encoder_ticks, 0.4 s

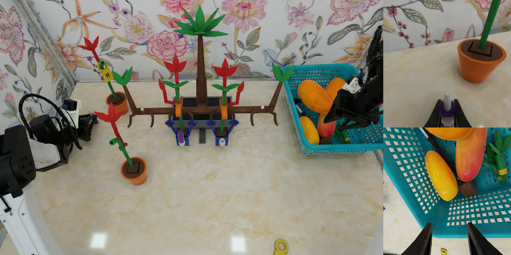R joints -12 125 122 -85 -14 6, 426 -360 148, 10 22 -97, -31 -92 -24, 40. L joints 24 134 68 44 43 15, 540 421 36, 90 -34 -27, -36 -93 0, 16. Camera -2 -1 710, 59 7 -80, 4 -100 -5
1906,3466,3437,1084,1894,2121,40,2323,3576,2820,2548,2538,2222,16

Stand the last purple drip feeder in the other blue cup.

1968,3346,3283,1022,1629,2344,40,2323,3527,2813,2462,2550,2214,0
